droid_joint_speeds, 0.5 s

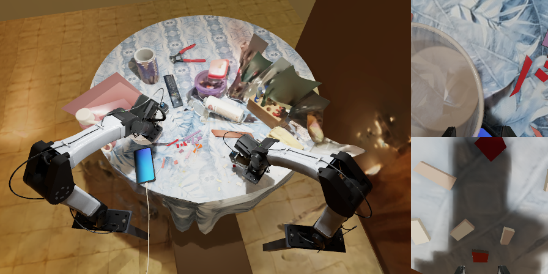R joints 48 106 66 -51 0 -11, 212 -169 27, -1 -1 -100, 85 -53 0, 27. L joints -28 92 67 -41 -7 7, 342 242 120, 41 -8 -91, -51 -85 -16, 37. Camera -108 3 924, 48 3 -88, 8 -100 1

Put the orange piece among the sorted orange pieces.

[0.01, 0.04, -0.03, 0.07, 0.00, 0.01, 0.71, 0.00, 0.00, 0.00, 0.00, 0.00, 0.00, 0.61]
